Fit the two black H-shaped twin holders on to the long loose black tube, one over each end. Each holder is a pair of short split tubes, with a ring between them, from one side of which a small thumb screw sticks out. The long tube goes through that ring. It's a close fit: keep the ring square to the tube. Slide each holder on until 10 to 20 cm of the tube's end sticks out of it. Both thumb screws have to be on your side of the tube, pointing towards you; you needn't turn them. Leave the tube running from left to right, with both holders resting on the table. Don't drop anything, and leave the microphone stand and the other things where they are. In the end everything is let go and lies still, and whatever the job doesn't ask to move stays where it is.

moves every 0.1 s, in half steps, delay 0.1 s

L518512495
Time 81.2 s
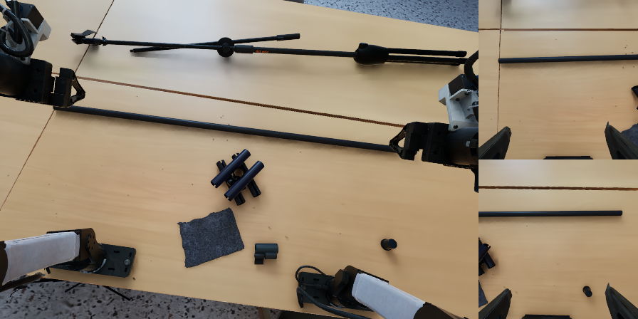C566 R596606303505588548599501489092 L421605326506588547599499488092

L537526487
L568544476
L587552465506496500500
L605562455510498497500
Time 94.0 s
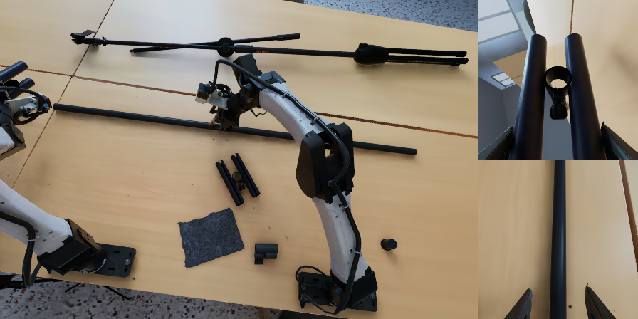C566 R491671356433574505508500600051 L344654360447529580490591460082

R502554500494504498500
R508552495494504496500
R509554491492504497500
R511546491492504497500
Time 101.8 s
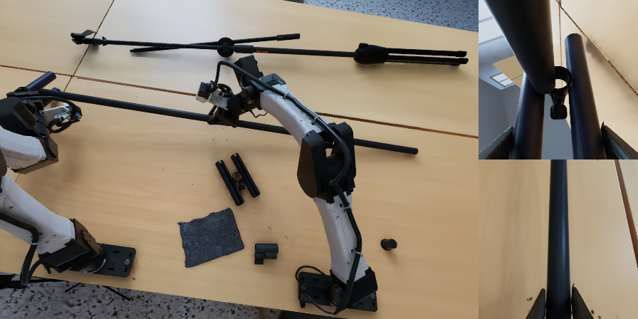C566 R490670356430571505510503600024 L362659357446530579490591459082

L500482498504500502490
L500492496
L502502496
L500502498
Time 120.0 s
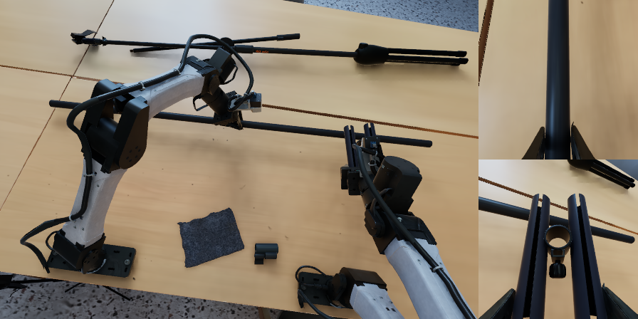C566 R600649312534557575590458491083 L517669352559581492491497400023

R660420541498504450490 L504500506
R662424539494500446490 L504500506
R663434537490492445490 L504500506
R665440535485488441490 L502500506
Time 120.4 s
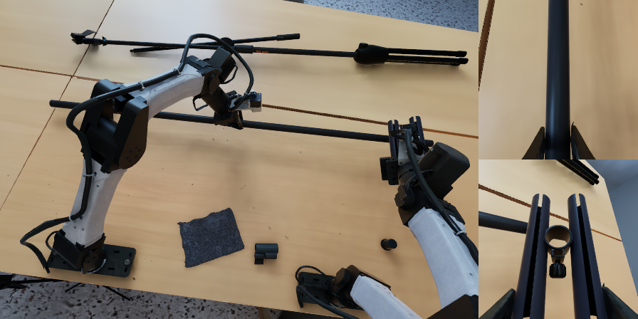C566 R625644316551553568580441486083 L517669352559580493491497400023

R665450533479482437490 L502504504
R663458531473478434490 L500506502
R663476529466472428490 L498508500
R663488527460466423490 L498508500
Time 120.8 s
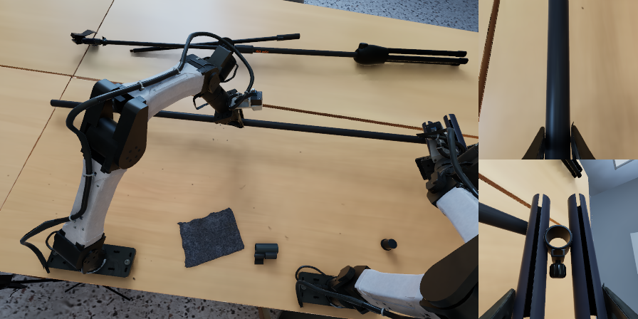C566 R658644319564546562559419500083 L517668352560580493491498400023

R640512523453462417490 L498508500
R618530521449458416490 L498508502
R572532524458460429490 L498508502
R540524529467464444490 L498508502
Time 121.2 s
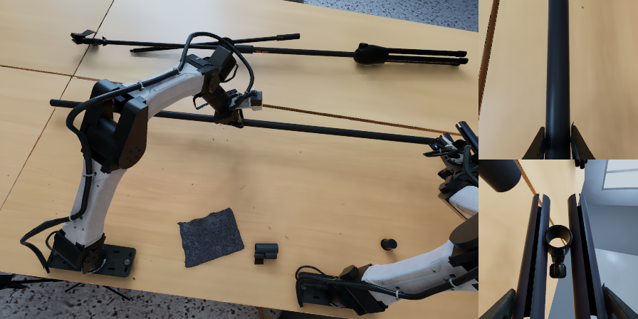C566 R680651320569538562529407523083 L517668352559580493492498400023

R507494532483474461490 L498508500
R490470531496482472490 L498506500
R478464526503488482490 L498508500
R466470521505492490490 L498508500
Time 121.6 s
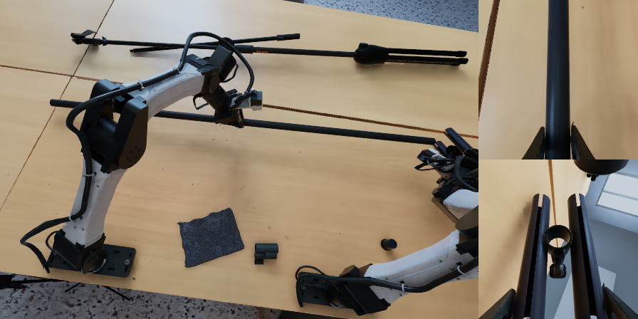C566 R684658322568534565507409541083 L517668352559580493491498400023

R453478520504494494490 L500506500
R451474516506496494490 L498506500
R465466511506496494490 L498506500
R476468506506498496490 L498506500
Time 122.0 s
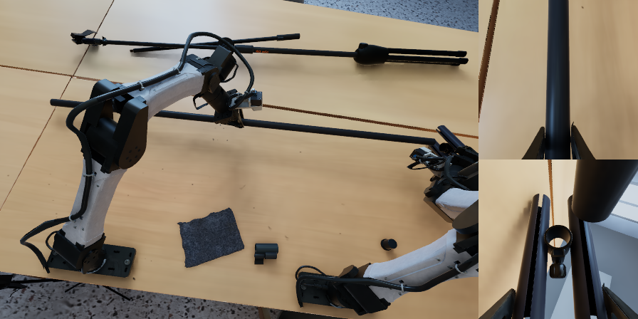C566 R679659325566533567504409541083 L517668352559580493491498400023

R484466503506498496490 L498506500
R486466503506498496490 L498506500
R486466503506498496490 L498506500
R486466505506498496490 L500506500
R491466507507498493490 L500506500
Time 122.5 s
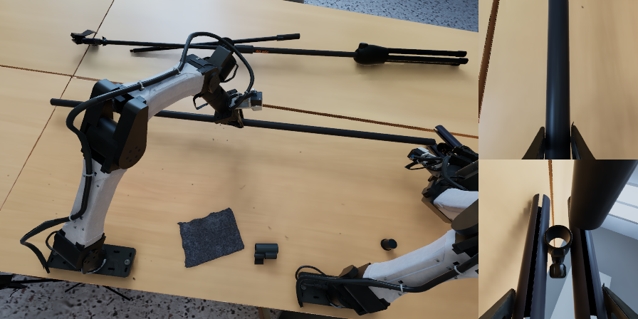C566 R677659325566534568504409541083 L517668352559580493491498400023

R496470506507500493490 L500504500
R502476502506502496490
R502484502
R502490500
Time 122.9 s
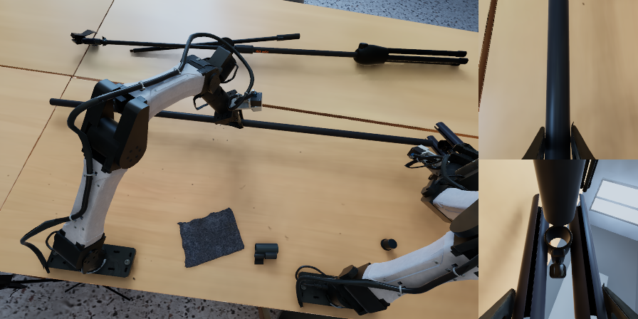C566 R676656325566531569502408540083 L517669352559581493491498400023

R502494502
hold
hold
hold
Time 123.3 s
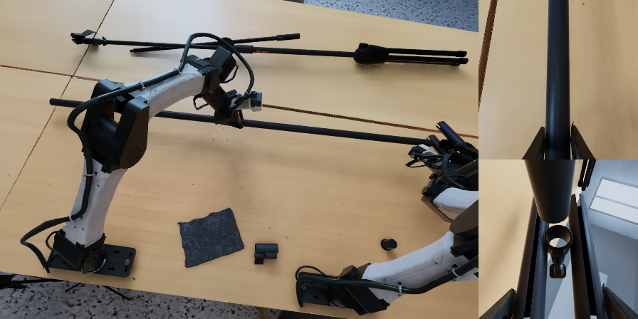C566 R676655325566531568502408540083 L517669352559581493491498400023

R488502501
R474504502502500498490
R460510503
R456516502498500498490
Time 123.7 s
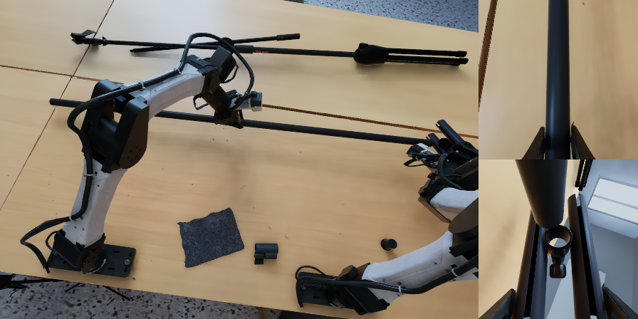C566 R674655326567528569500407538083 L517669352559581493491498400023

R466514499
R476510496498504498490
R489506493
R497504492
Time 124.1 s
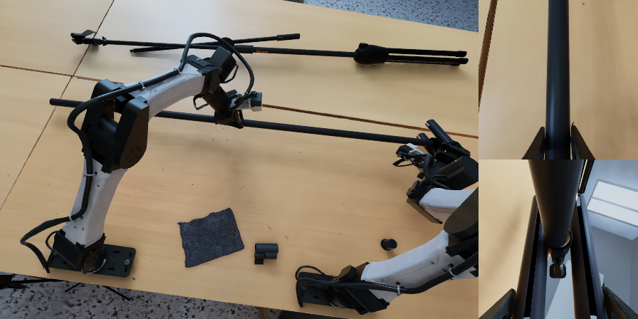C566 R668656327567528569499408538083 L517669352559581493491498400023

R502504494
R502504496
R500504496
R500504496
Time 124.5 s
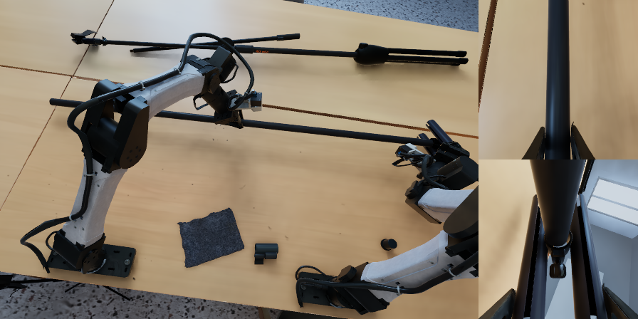C566 R668656326567528568499408538083 L517669352559581493491498400023

R500504496
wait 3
R498498500
R496498500
R494498500
R492498501
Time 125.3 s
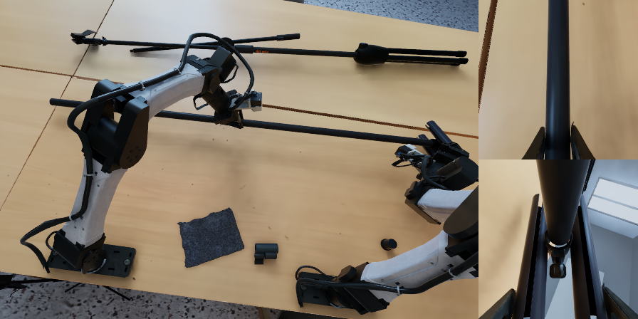C566 R668657326568528568499408539083 L517669352559581493491498400023

R490500503
R488500503
R490500503
R492500503
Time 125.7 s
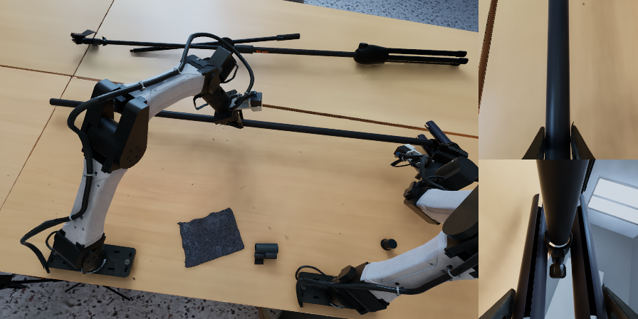C566 R667656326568528568499408539083 L517669352559581493491498400023

R496500502
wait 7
R498500500
R494500500
R490500501
R486500501
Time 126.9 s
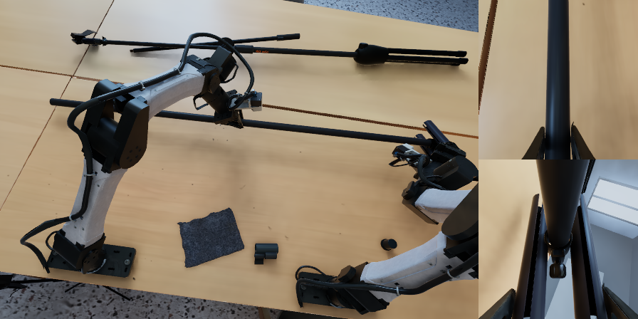C566 R665657326568528568499408539083 L517669352559581494491498400023

R470500502
R456502504
R434502507
R424504506
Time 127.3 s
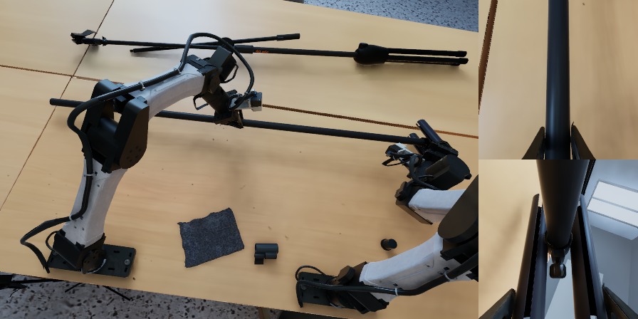C566 R659657327567528569499408539083 L517669352559581494491498400023

R416504505500502498490
R416506503
R416506501500506498490
R418506501500508498490
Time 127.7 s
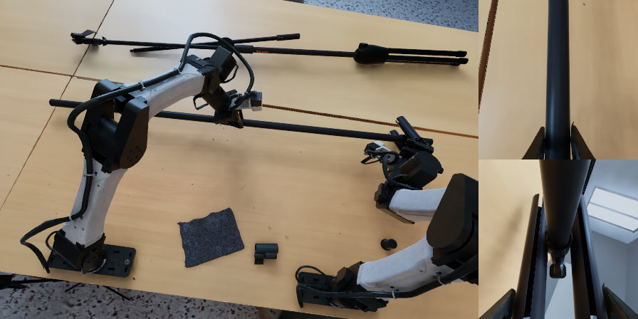C566 R642657329565528571497408539083 L517669353559581494492498400023

R424504498500508500490
R428504498500510500490
R447504494502510500490
R461506493500510500490
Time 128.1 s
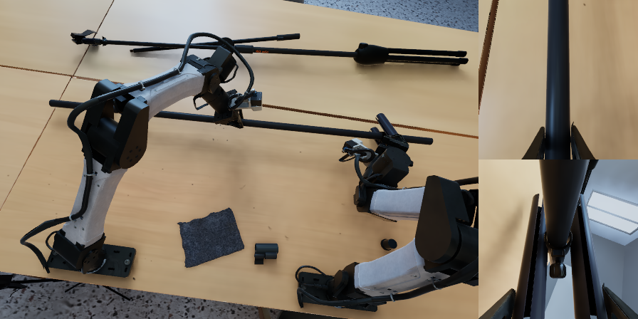C566 R628657331564527572495408539083 L517669353559581494492498400023

R487506491500510498490
R501502492500510498490
R507504491498508498490
R507506493498506500490
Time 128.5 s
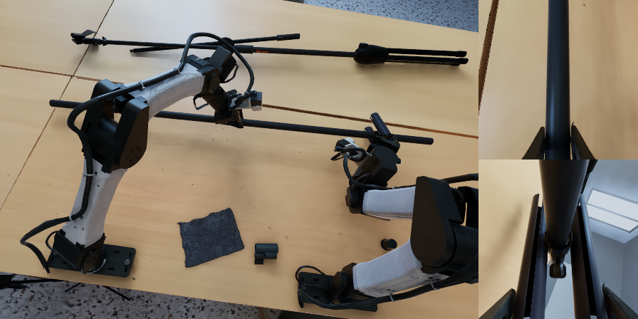C566 R622657331566526571496408538083 L517669353559581494492498400023

R506506496
R504506498
R504506498
R504506498
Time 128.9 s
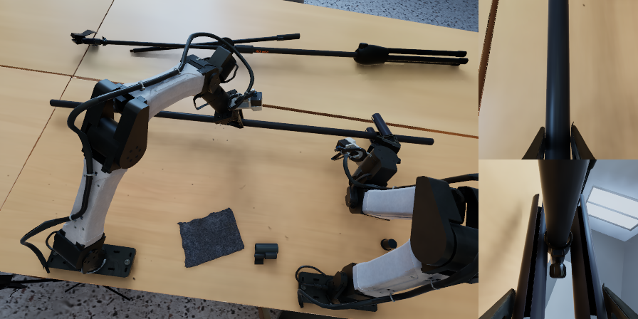C566 R623657331567526570496408538083 L517669353559581493492498400023

R502506500
R502506500
R500506500
R500504500
R500504500
R500504500
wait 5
R500502500500500500514
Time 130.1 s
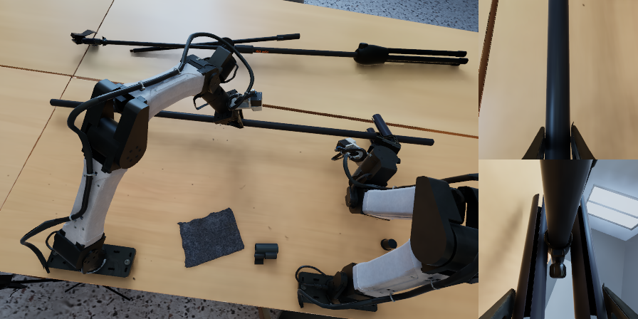C566 R623657330568526569497408538083 L517669352559581493491498400023

R500502500500500500510
R500502500498500500508
hold
hold
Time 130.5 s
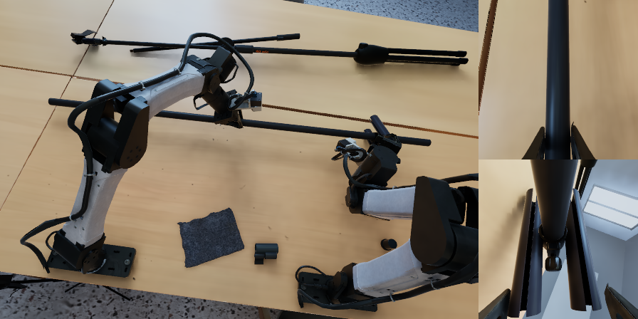C566 R623657330568526569497408539091 L517669353558581494492499400023

L502496498
R499494486 L502496498
R497486468 L502496498
R494470448 L502496498
R491458437 L502496498
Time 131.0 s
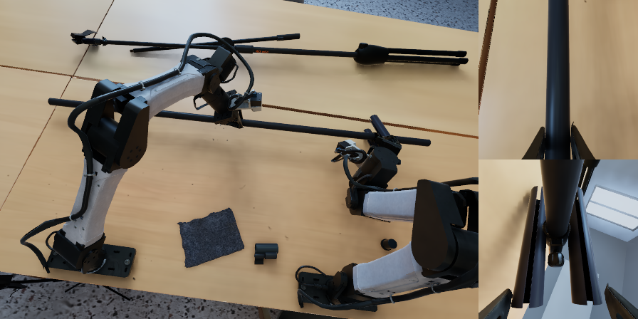C566 R623657328568528568497408540091 L517669353558581494492499400023

R493446442 L502504498
R496440452 L504510498500500500490
R500444470 L504516498500500502490
R499454484 L502524498500500504490
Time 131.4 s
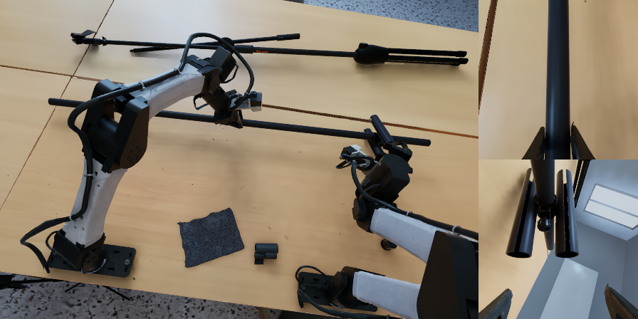C566 R622648319568527568497408540091 L517669353558581494492499400023

R499476492 L500528498500500506490
R500482500 L500530496501500508490
R502484504506496500500 L502526496498500506490
R502486504 L502518496
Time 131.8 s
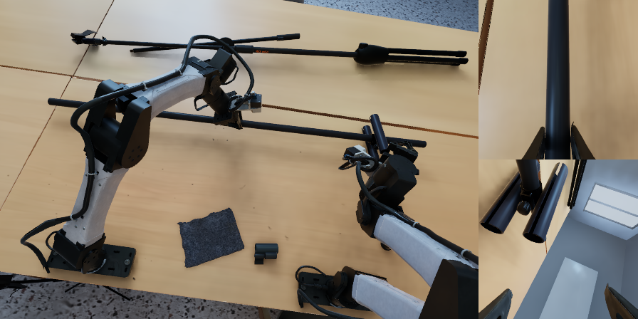C566 R621645317568528568497409540091 L516672353556582494492499400023

R502486504 L504512496
R500486504 L504506496
R500486504 L504508496
R500490502 L504508498
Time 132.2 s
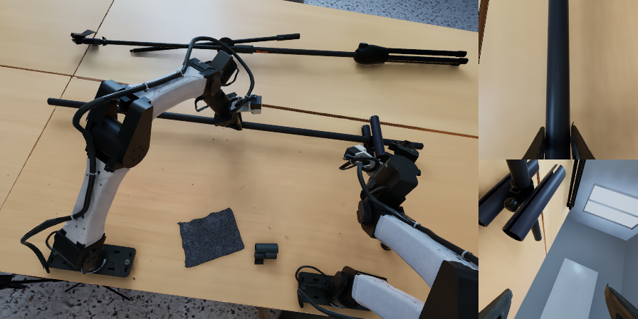C566 R621645318567528569497408540091 L516673353556583494492498400023

R502492502 L504506498
R502494502 L504506498
R500496502 L502506498
L500506500
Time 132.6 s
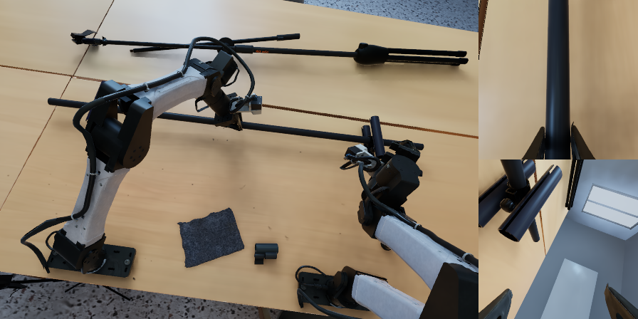C566 R621644318567527569497408539091 L516673353556583494492498400023

L500506500
L498506500
L498506500
L498504500
L498504500
L498504500
L498504500
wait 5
L498502500500500502538
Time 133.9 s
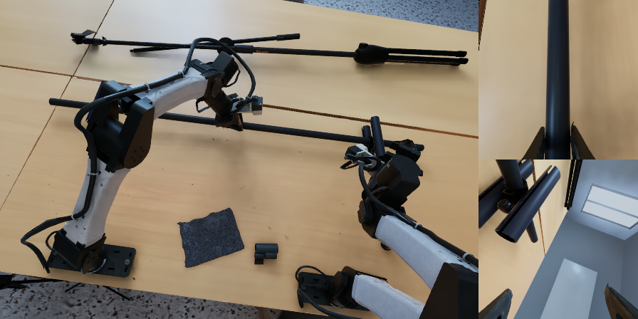C566 R622644318567526569497408538091 L517673353556583494492498400023

L498502500500500502538
L498502500500500502528
L496502502
L496502502
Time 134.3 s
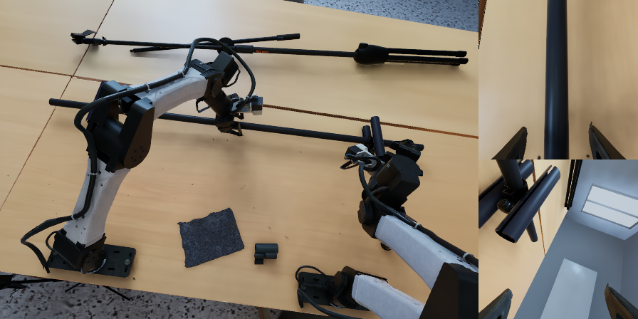C566 R622644318567526569497408538091 L517673352556582493491498400059

L496502502
L496504502
L496484500
L496464500
L498430504
L500406506
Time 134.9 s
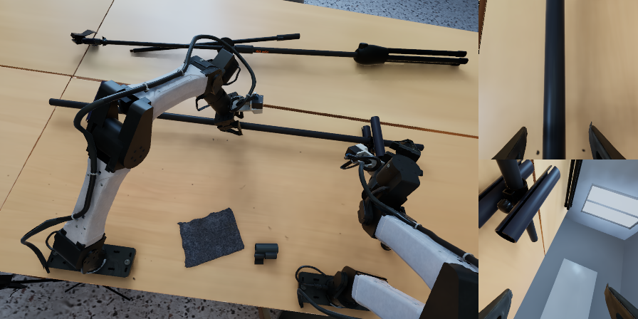C566 R622644318567526569497408538091 L517670352555583492491496400059

L503390510508500497500
L503388510510500497500
L503408508508500497500
L503432508506500498500
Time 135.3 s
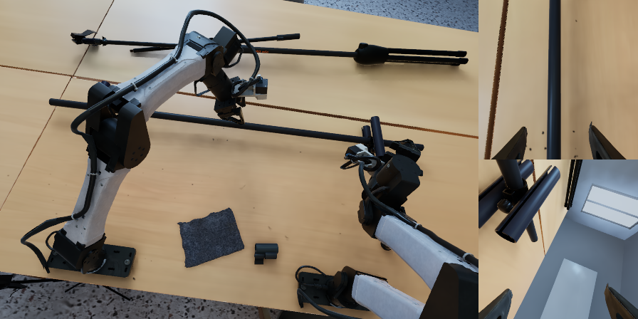C566 R622644318567526569497408538091 L517653352555583492492497400059

L500474506
L500508506
L498526502
L496524500
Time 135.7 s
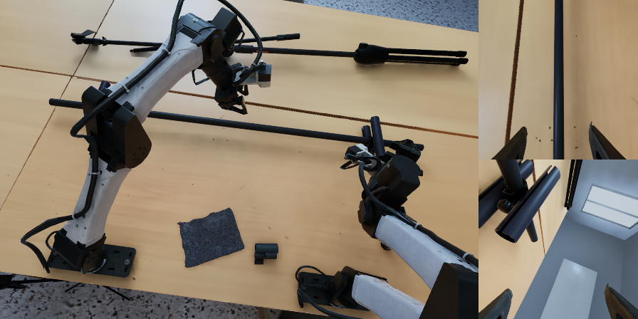C566 R622644318567526569497408538091 L518644353557582495492500400059

L496518500
L496516500
L496514500
L496514500
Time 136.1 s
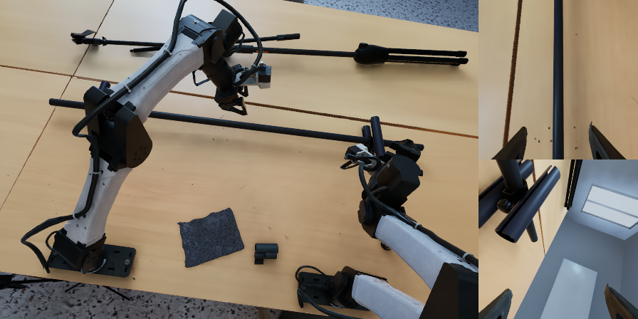C566 R622644318567526569497408538091 L518645353557582495492499400059

L496512500
L496508500
L498504500
L498504500
